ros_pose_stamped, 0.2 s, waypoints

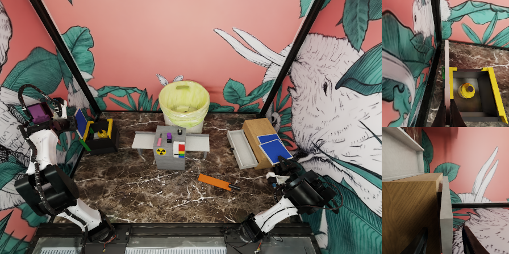R 289 -493 148, 94 34 0, 1 -2 100, 44. L 433 510 261, 76 13 -63, 17 -99 1, 6. Camera -122 -35 904, 63 -3 -77, -1 -100 3
right_pose: {position: {x: 0.2892, y: -0.4925, z: 0.1475}, orientation: {x: 0.412, y: 0.575, z: 0.585, w: 0.398}}
right_gripper: {position: 0.0440}
left_pose: {position: {x: 0.4332, y: 0.5101, z: 0.2609}, orientation: {x: -0.901, y: -0.078, z: -0.426, w: 0.033}}
left_gripper: {position: 0.0057}

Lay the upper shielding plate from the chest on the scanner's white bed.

right_pose: {position: {x: 0.2892, y: -0.4926, z: 0.1475}, orientation: {x: 0.415, y: 0.572, z: 0.584, w: 0.399}}
right_gripper: {position: 0.0442}
left_pose: {position: {x: 0.4303, y: 0.5130, z: 0.2462}, orientation: {x: -0.886, y: -0.078, z: -0.456, w: 0.041}}
left_gripper: {position: 0.0000}
